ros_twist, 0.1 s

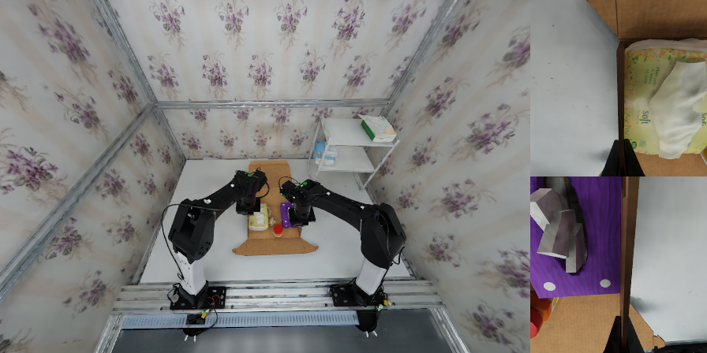R 254 -108 80, -6 -9 -99, 2 -100 9, 3. L 309 128 81, 0 8 -100, 1 -100 -8, 3. Camera -56 59 788, 64 -1 -77, -2 -100 1

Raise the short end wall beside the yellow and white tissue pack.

right_twist: {linear: {x: 0.002, y: -0.003, z: 0.000}, angular: {x: 0.02, y: 0.01, z: -0.05}}
right_gripper: {position: 0.000}
left_twist: {linear: {x: -0.013, y: -0.010, z: 0.000}, angular: {x: 0.01, y: 0.03, z: -0.05}}
left_gripper: {position: 0.028}
